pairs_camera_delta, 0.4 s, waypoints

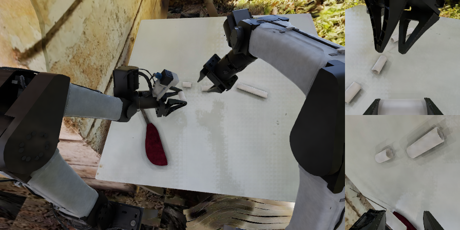R 109 -101 569, -41 30 86, 71 70 9, 44. L 29 -58 570, 94 -9 33, 25 83 -50, 49. Camera 550, -9 -48 -87

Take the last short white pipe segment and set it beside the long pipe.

R: position x=-23 y=+6 z=-30 rotation rx=+9.0 ry=-13.1 rz=-18.0 grip=-1 | L: position x=+0 y=+0 z=+0 rotation rx=-0.1 ry=+0.1 rz=+0.0 grip=-44
